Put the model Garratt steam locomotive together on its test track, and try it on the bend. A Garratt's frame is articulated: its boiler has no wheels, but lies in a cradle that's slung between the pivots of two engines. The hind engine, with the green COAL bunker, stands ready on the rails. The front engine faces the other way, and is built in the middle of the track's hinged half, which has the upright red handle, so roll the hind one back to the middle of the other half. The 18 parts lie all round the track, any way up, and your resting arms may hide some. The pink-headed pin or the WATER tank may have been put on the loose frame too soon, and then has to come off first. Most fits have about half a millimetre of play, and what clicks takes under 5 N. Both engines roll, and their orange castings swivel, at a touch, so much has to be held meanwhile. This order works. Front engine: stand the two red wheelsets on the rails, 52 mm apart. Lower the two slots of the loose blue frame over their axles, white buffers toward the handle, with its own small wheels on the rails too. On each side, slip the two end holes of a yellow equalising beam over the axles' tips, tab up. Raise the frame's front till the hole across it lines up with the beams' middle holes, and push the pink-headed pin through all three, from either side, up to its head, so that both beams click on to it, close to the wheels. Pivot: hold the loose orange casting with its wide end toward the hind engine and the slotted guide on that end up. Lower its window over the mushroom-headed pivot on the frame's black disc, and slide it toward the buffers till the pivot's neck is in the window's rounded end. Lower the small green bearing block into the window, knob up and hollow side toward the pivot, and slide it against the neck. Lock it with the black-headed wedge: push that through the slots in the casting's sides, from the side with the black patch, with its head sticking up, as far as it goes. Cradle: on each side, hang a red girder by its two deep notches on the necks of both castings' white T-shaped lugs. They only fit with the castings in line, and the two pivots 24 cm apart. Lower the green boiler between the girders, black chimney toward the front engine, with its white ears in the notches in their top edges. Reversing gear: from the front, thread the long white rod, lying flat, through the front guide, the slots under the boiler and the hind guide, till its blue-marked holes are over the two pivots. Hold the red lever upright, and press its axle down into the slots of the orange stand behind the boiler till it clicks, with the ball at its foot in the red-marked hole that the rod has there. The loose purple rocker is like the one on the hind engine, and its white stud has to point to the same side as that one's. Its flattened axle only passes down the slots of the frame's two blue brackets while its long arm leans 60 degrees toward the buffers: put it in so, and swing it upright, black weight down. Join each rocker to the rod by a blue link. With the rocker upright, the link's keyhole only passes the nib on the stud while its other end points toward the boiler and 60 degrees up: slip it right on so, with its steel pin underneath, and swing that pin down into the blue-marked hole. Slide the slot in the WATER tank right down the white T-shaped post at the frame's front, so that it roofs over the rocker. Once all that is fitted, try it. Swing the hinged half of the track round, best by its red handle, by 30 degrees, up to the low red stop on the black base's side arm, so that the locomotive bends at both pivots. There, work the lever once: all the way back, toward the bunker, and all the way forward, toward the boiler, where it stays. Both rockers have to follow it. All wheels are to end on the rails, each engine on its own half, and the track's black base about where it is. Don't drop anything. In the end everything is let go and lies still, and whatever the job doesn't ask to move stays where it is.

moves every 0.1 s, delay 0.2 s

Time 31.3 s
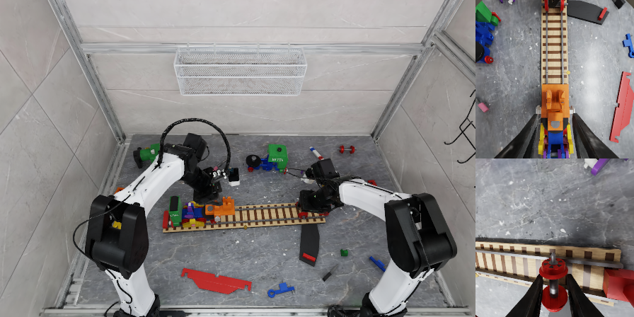C550 R558715371477594526597523504033 L485684365553585503508499400046

R508473493
R508466495
R510465502504497499500
R512466508505494497500
R518471518507489493500
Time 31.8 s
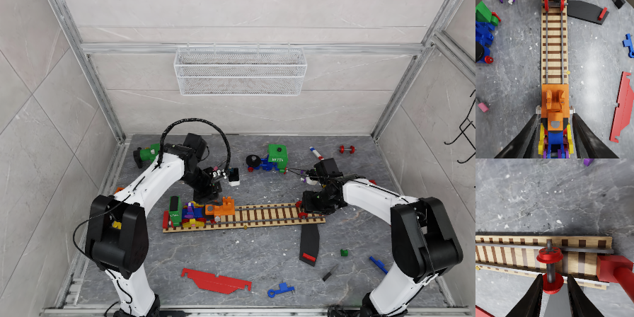C550 R561711368478594524597523502033 L485684365553585503508499400046

R524475524508485489500
R529481530509482486500
R532489532509480483500
R533496531508478482500
R533496532508477481500
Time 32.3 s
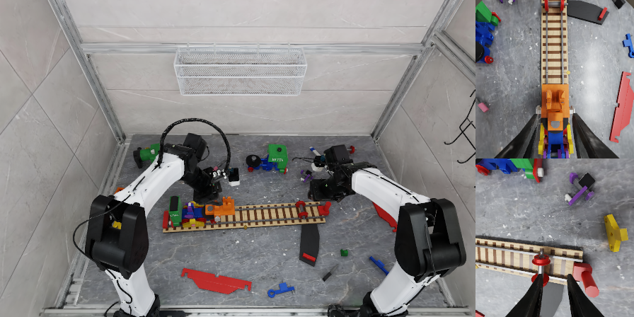C550 R569703379484594531598512517033 L485684365553585503508499400046

R533494535509477481500
R533493537510477481500
R530493535510478482500
R527493534510479483500
R528492537511479483500
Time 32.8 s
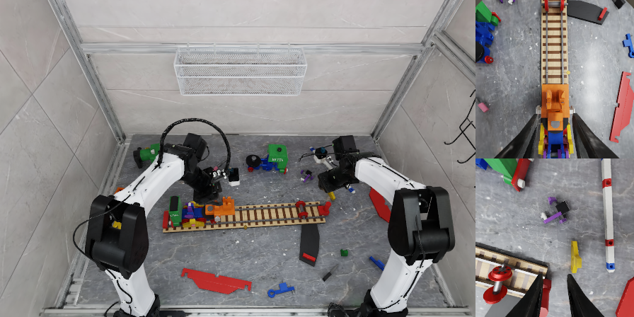C550 R581705390494593536591490540033 L485684365553585503508499400046

R530492541512478483500
R532492544513478482500
R533492545513478481500
R532492545513477481500
R532491546514477481500
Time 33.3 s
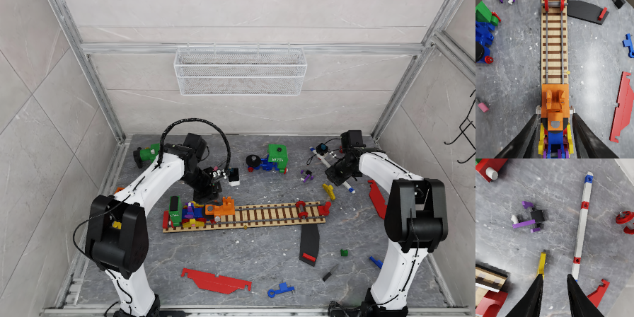C550 R591707402501590544576470558033 L485684365553585503508499400046

R533492546514477481500
R533492546514477480500
R532492547514477480500
R532492547514477481500
R530492547514478481500
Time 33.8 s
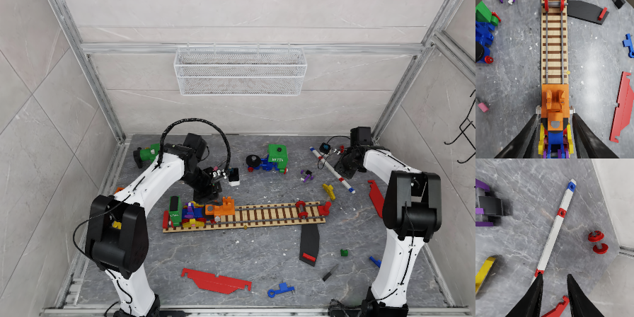C550 R603709416506584554551451570033 L485684365553585503508499400046

R527491543513479483500
R520489536512482486500
R515489532511484489500
R512489529510486491500
R511489527510487492500
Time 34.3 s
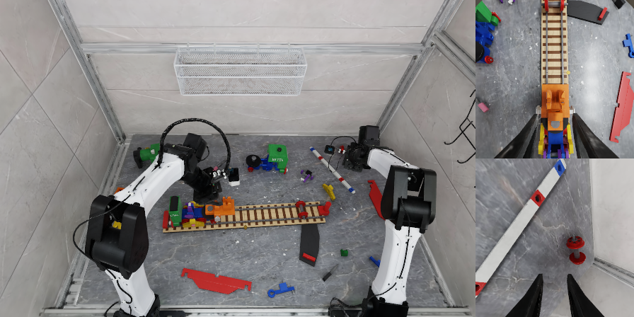C550 R613712427508577563526437573033 L485684365553585503508499400046

R509490523509489493500
R508490520508491494500
R506488519508492495500
R506487519508493496500
R506488518507493496500
